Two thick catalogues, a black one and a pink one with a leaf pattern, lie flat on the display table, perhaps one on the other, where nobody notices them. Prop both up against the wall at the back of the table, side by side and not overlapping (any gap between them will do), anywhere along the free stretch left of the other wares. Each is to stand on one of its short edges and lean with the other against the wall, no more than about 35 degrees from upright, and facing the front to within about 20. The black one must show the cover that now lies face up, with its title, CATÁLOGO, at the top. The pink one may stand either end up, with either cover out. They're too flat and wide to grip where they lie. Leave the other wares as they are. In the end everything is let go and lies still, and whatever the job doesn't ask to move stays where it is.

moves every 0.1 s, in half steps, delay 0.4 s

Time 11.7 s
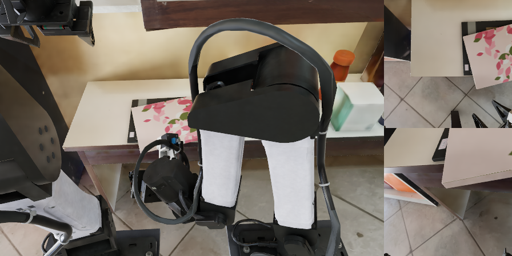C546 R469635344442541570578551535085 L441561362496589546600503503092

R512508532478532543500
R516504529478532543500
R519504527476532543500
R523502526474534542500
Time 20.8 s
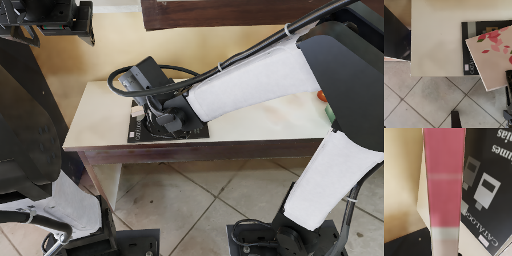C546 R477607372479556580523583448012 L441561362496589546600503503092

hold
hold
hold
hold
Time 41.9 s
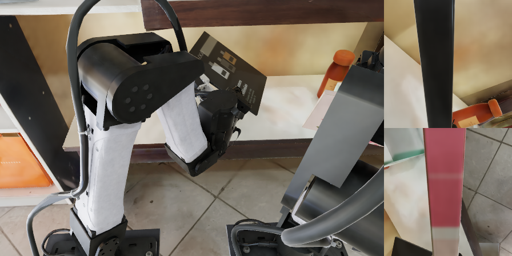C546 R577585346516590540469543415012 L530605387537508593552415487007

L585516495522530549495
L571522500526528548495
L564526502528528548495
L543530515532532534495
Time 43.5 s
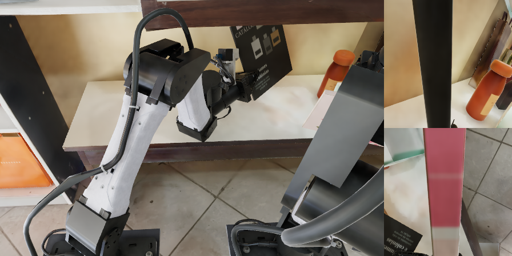C546 R577585346516590540469543415012 L547608413577487562554462425007

L497520518511550513495
L497522516509544514495
L495524512506538513495
L499532509504528511495
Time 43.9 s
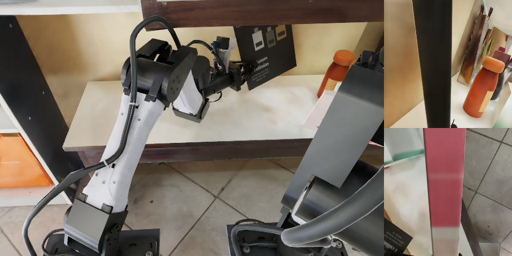C546 R577585346516590540469543415012 L547607422591485540534471411007

L499538509502520512495
L499544509500516513495
L497544509502512512495
L494542506504510511495
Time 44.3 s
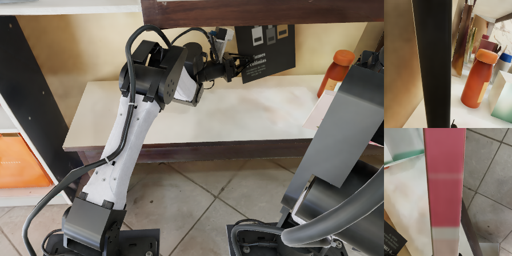C546 R577585346516590540469543415012 L546607427596489524521476405007

L493542504503510510495
L494536500502508508495
L493536498502508506495
L493538498500506506495
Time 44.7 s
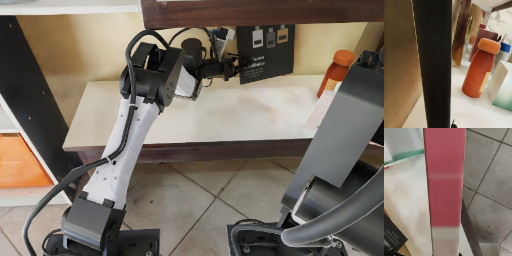C546 R577585346516590540469543415012 L546611429598495520518475405007

L494536500500506506495
L496538499498506507495
L494536500500506506495
L493532498499506504495
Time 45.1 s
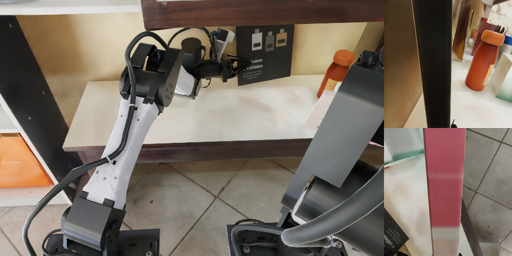C546 R577585346516590540469543415012 L546614430598497519518477404007

L493528498499506503495
L495524497
L495524497498506501495
L495522497498506501495
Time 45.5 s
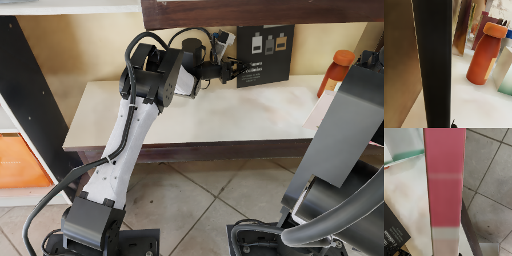C546 R577585346516590540469543415012 L546616430598500518518477404007

L495522497498506501495
L496518495
L499510496
L499506496
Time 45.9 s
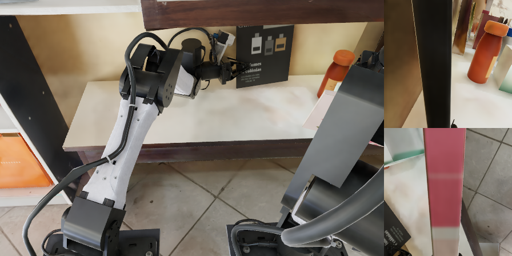C546 R577585346516590540469543415012 L546617430598500518518478404007

L501506497
L499506498
L499506498
L499506498
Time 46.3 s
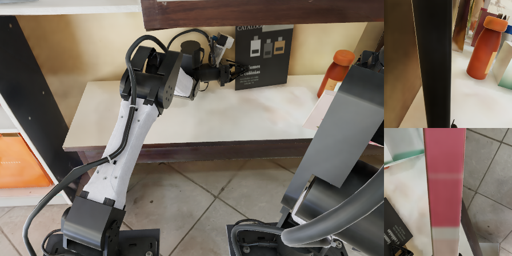C546 R577585346516590540469543415012 L545619430599501516516477404007

L499504498
L500506500
L500506500
L500504500
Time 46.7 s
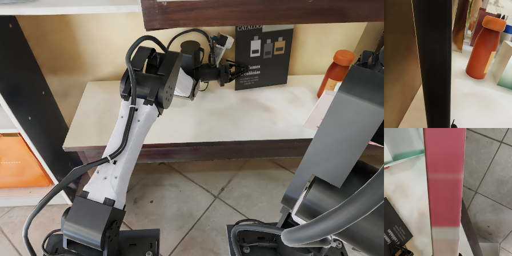C546 R577585346516590540469543415012 L545619430599501516515478404007

L500504500
L500504500498500501540
L500504500498500501540
L500504500498500501533
L500502500498500501509
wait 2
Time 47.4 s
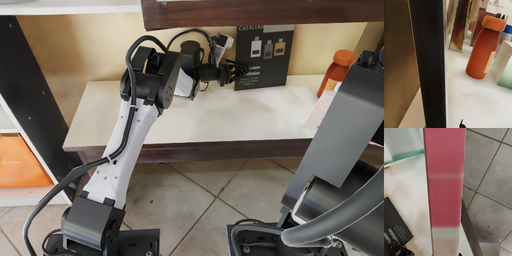C546 R577585346516590540469543415012 L545619430599501516515478404032

hold
hold
L493502498
L489502497
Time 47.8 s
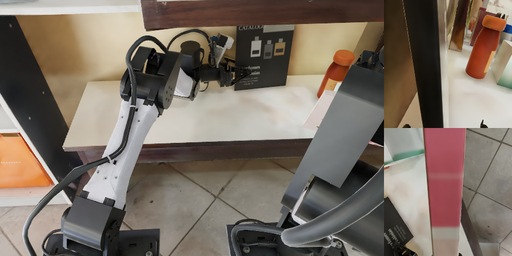C546 R577585346516590540469543415012 L545619430599501516515477404052

L467504494
L448506490
L430506485499500503500
L421492484
L419472478508504499500
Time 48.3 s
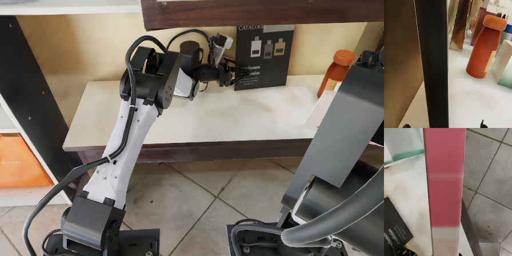C546 R577585346516590540469543415012 L544620430599501516516477404052

L418464474512506498500
L433464476510506499500
L434462477510506499500
L430462479513504500500
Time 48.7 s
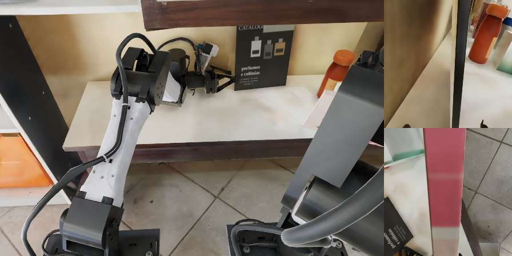C546 R577585346516590540469543415012 L531625429598502517518474405052

L422462479513502500500
L417460483509496501500
L417460483507492502500
L421458484508490504500
